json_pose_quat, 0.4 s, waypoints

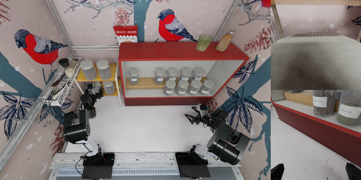R 283 -343 148, 73 63 -27, 65 -76 -2, 91. L 469 373 216, 100 -7 0, -7 -100 0, 80. Camera -123 66 883, 65 0 -76, -1 -100 0
{"right": {"position": [0.283, -0.343, 0.148], "rotation": [0.216, -0.749, -0.268, -0.566], "gripper": 0.091}, "left": {"position": [0.469, 0.373, 0.216], "rotation": [0.027, 0.707, -0.025, 0.706], "gripper": 0.080}}

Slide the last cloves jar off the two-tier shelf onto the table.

{"right": {"rotation": [0.217, -0.748, -0.268, -0.567], "gripper": 0.092}, "left": {"position": [0.445, 0.374, 0.223], "rotation": [0.031, 0.708, -0.029, 0.705], "gripper": 0.073}}
